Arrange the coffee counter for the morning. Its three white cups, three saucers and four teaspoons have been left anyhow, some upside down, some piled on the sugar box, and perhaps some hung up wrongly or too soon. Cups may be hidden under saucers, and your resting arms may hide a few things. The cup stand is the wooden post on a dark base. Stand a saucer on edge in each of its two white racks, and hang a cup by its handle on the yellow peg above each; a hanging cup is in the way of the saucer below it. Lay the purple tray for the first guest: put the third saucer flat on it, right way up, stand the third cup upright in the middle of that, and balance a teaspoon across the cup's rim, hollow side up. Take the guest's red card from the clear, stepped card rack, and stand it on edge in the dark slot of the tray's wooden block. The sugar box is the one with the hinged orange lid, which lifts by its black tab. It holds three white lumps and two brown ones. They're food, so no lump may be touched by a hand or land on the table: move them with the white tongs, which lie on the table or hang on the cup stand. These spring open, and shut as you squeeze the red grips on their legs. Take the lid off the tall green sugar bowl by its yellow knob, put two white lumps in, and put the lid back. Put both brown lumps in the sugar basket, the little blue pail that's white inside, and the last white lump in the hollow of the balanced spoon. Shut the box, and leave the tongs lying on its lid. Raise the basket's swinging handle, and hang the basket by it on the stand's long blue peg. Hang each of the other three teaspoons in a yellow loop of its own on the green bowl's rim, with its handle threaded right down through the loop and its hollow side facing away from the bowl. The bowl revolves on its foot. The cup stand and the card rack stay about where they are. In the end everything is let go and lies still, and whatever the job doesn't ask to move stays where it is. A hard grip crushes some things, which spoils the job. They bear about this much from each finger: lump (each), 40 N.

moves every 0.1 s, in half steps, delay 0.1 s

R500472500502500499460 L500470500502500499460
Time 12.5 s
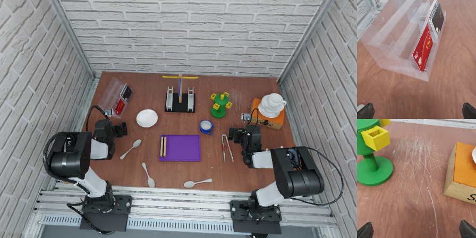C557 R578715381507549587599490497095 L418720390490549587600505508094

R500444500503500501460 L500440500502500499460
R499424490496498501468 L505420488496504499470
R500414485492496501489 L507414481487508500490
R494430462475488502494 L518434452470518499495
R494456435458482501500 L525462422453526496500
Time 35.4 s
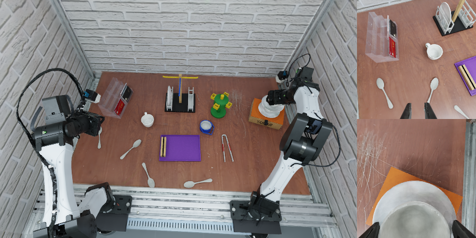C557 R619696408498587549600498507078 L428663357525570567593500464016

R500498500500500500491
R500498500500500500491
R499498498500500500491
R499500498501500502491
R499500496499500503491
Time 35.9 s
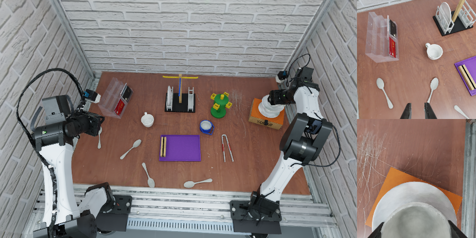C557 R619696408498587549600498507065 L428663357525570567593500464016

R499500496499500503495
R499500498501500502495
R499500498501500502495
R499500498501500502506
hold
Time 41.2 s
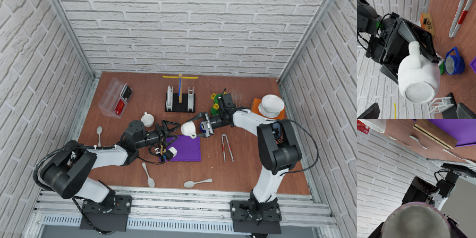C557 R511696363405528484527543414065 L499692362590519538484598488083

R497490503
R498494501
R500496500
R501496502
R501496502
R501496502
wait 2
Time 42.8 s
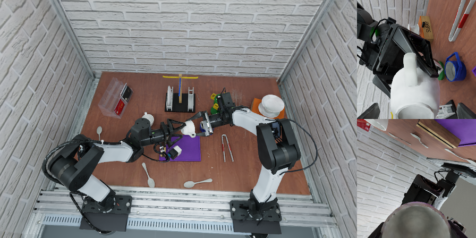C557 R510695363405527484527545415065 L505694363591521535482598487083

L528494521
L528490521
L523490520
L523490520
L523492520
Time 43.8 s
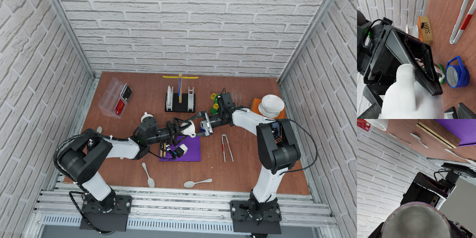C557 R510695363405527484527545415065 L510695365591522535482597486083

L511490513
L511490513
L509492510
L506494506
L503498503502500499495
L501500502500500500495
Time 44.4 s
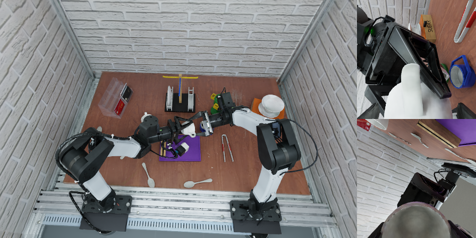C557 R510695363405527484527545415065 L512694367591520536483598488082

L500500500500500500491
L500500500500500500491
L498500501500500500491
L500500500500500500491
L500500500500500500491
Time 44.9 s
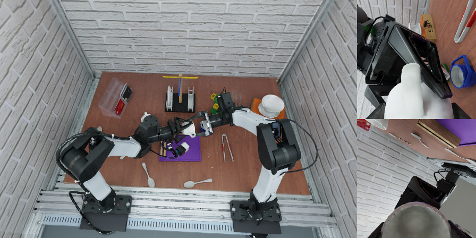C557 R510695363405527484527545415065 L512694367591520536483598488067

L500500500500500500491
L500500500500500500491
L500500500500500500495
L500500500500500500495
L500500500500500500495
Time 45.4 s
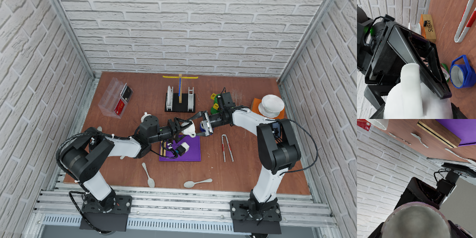C557 R510695363405527484527545415065 L512694367591520536483598488063

L500500500500500500506
hold
hold
R500500500500500500514
R500500500499500498513
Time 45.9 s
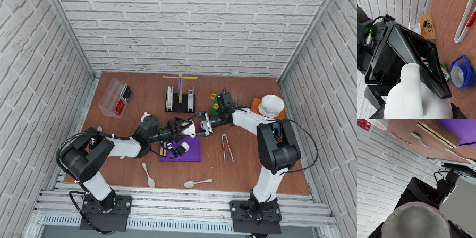C557 R510695363405527484527545415066 L512694367591520536483598488063

R509498501499500498509
R520496502
R528498502
R534500502
R540500500
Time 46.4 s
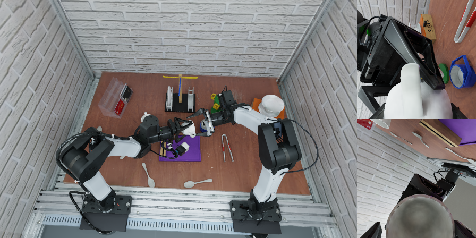C557 R512693364405528485528546416077 L512694367591520536483598488063

R541500497
R539504496494498500500
R533512491490498501500
R526520490485496500500
R520522491485496500500
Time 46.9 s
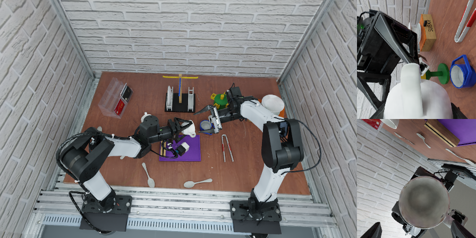C557 R519689366405530486528550418077 L512694367591520536483598488063

R519518494486498502500
R519516494488498502500
R520516496486500502500
R516516499486500502500
R511520496486500502500
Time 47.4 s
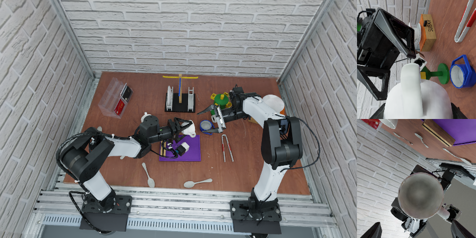C557 R523688366406530485529550418077 L512694367591520536483598488063

R506520494486500502500
R503522495486500502500
R501522497486500502500
R501522497486500502500
R502522499486500502500
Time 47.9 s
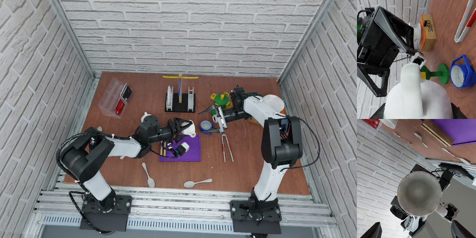C557 R524689366406530485529550418077 L512694367591520536483598488063

R502518499488500502500
R502508499492502502500
hold
hold
hold
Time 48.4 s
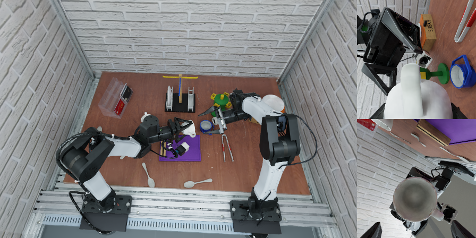C557 R524691365405528483528546416077 L512694367591520536483598488063

hold
hold
R519492494517496486500 L480488517491490486500
R539484485532490475500 L462476533485480473500
R574476474559480449500 L431450560470460447500
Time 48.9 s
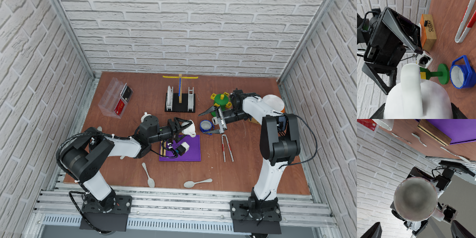C557 R525691365406529484529546416077 L511694368591519537486598486063

R598466466584470429500 L403430584459444425500
R617462460599464416500 L386420597453434412500
R628468459603460408500 L381414601450430405500
R628472467598460407500 L392426594457436413500
R627470476595462409500 L401446584465442423500
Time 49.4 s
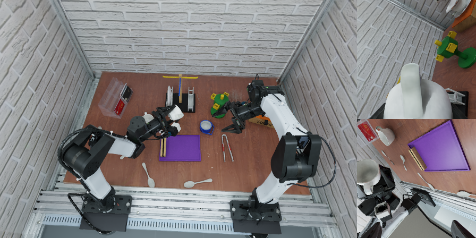C557 R543682362425566498559566453077 L496684383577498564533587464063

R624464481593464411500 L411476590467446431500
R623456485594466413500 L416492598468448435500
R617452485595466417500 L415508622467444431500
R610450490596464419500 L413516635468440428500
R609452494592468420500 L415524641468438428500
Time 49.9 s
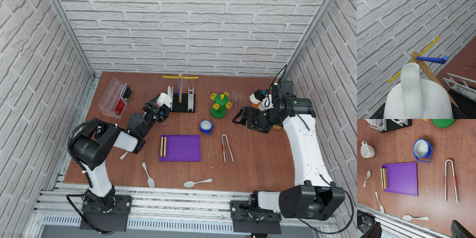C557 R563670356457584534589545502077 L484685402549493587573557463063

R610452496587472419500 L417532640467438431500
R594462499567484434500 L427530620470446440500
R575470499551492450500 L436532602473454450500
R547482510531496467500 L450526579478462463500
R528490516518496477500 L461522567483468472500
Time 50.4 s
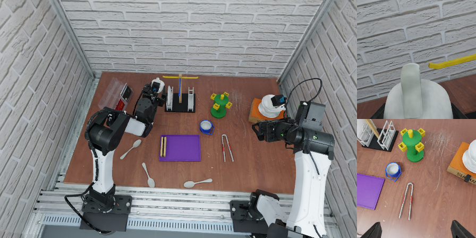C557 R580662351479573565597508522077 L474689427518497598597520483063

R515490520512496486500 L489512544490478482500
R512490519509498489500 L514506525495488491500
R512492517510498491500 L513506508497492497500
R510492518508500491500 L509504501
R509494514506500492500
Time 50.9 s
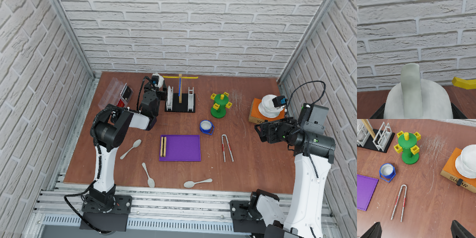C557 R581661351481571568597502525077 L474691434508501600599509492063

R507496510504502494500 L494498502
R508500506 L493498504
R507500502 L495498504
R504502499 L497498503
hold
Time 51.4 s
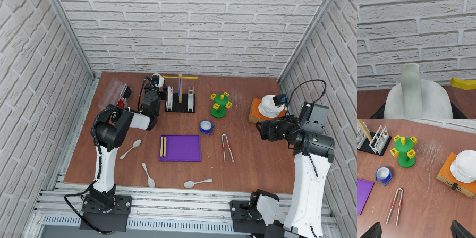C557 R582660353483570570597499524077 L474691434506501600599509494063

hold
hold
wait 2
L508500499
L515502500500498500500
L519502500
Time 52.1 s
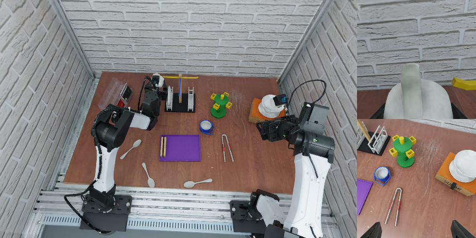C557 R583660353484570570597498524077 L474691434506501600599509494063

L516502499
L516502497
L514502498
L518502498
L516504497
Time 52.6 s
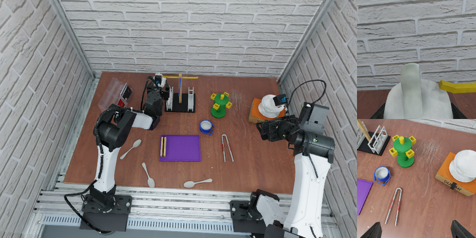C557 R583660353484570570597498524077 L477691434505500600600509495063

L511504496
L504504499
L502504499
L502504499
hold
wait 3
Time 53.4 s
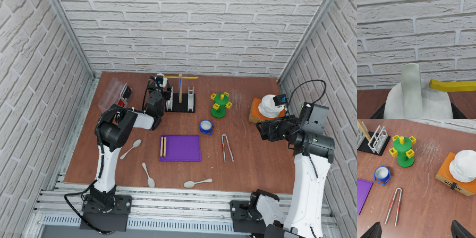C557 R583660353484570570597498524077 L478691434505501600599509495063

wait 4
L504500499
L508500499
L514500498
L515500500
L515500500
L513500500
L513502500
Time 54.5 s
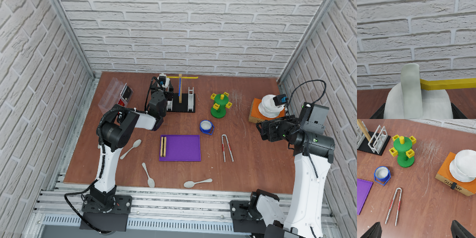C557 R583660353484570570597498524077 L481692434505501600599509495063

L512502498
L515504500
L515504500
L511502501
L510504499
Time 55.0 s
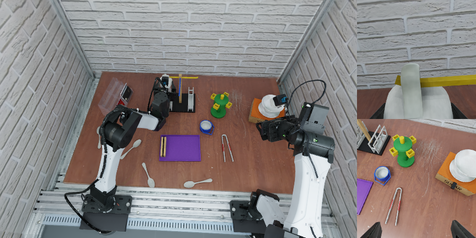C557 R583661353484570570597498524077 L485692434505501600599509494063

L511506501
L507504502
L504502501
hold
hold
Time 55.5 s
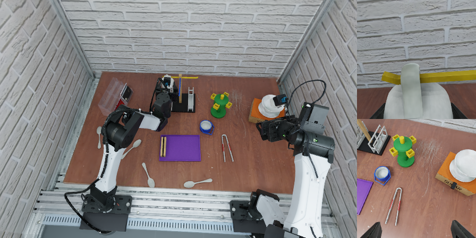C557 R583661353484570570597498524077 L486693434505501600599509495063

hold
R511520522498500480495 L498498501500500500522
R522542543494502462495 L500498500500500500522
R556560583496508428491 L500500500500500500513
R593560613504518402491
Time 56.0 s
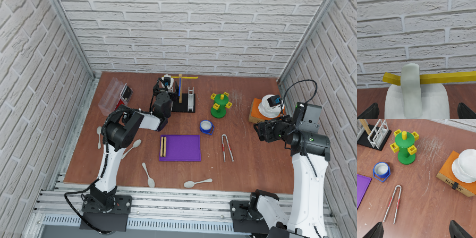C557 R581665355487573567596491528071 L486693434505501600599509495084

R612552634511524385491 L498498488
R620532638519526376491 L495496477502500499500
R610516633523524381491 L493496460
R597508626523520390491 L491494446501498497500
R582516612518518400491 L492486429501500497500
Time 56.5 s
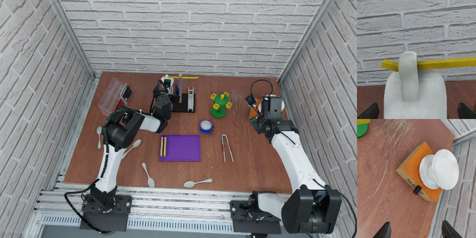C557 R592684376533571563574439530055 L486696431505503600599510495084

R573520603514518405491 L495470418504500494500
R557528580507514424491 L484470413497504497500
R545534561502512441491 L473478416489504499500
R534508535507510462491 L447478414475508502500
R528484521511510475491 L429484409463510503500
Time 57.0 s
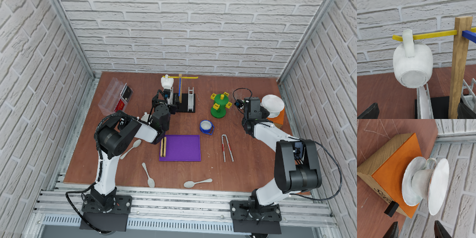C557 R598699391560553560540416536039 L485696415508508599599512491084

R523468512513510483491 L419486404456512506500
R520468508513510487492 L412494404452514507500
R518476505509510489495 L410508403448516508500
R517480501508510491500 L412524396442518510500
R513484502506508492500 L416528395440518511500
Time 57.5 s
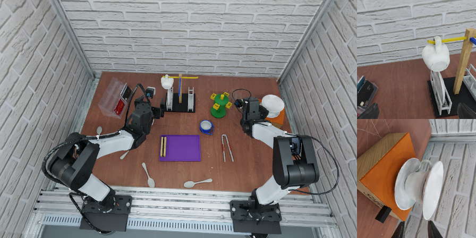C557 R600698393564548561535412533027 L469683399513524596598511484084

R511490501504506494500 L421530391440520509500
R506494500 L425532390442520508500
L429524390443520506500
L436506392447522505500
R500504500 L440492391451524503500
